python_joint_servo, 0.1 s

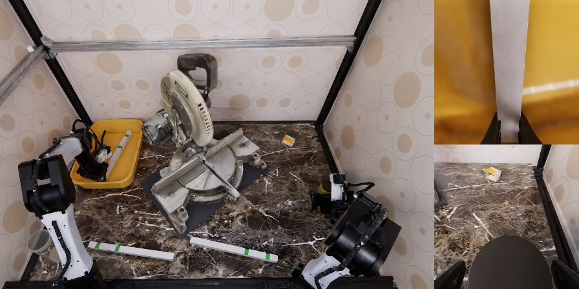R joints -46 92 26 27 -41 -28, 319 -469 62, 88 5 -47, 5 -100 0, 96. L joints 15 126 96 -58 1 27, 414 415 24, 3 -1 -100, -20 -98 0, 20. Camera -129 -65 882, 64 0 -77, -1 -100 -1
right.servo_j([-0.795, 1.608, 0.457, 0.474, -0.721, -0.493])
right.gripper.move(0.096)
left.servo_j([0.267, 2.202, 1.673, -1.004, 0.009, 0.470])
left.gripper.move(0.020)

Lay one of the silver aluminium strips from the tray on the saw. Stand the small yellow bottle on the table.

right.servo_j([-0.804, 1.604, 0.461, 0.448, -0.733, -0.502])
right.gripper.move(0.097)
left.gripper.move(0.000)
